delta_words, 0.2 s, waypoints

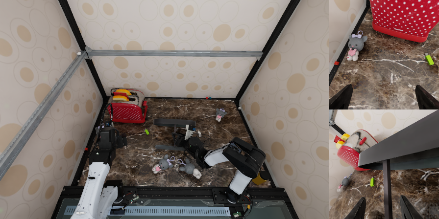R 87 785 462, -55 24 80, 72 63 31, 50. L -270 717 394, -19 67 71, 97 1 25, 94. Camera 893, 1 76 65, 100 -2 0

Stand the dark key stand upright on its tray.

R left 7 up 1 away 18 tipaway 1 cw 2 close 1 L left 2 up 10 away 3 tipaway 1
